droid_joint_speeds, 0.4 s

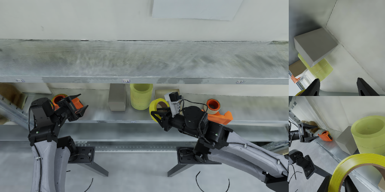R joints 59 27 25 -16 2 29, 135 -83 226, 51 80 -32, 66 -60 -46, 24. L joints 15 20 20 -31 42 -112, 211 257 173, 79 -47 -40, 61 45 66, 60. Camera -165 -22 869, 51 -2 -86, 0 -100 2

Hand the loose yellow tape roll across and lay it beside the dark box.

[0.43, 0.00, -0.01, 0.48, 0.21, 0.40, 1.00, -1.03, -0.03, -0.15, 0.57, -0.58, 0.04, 0.35]
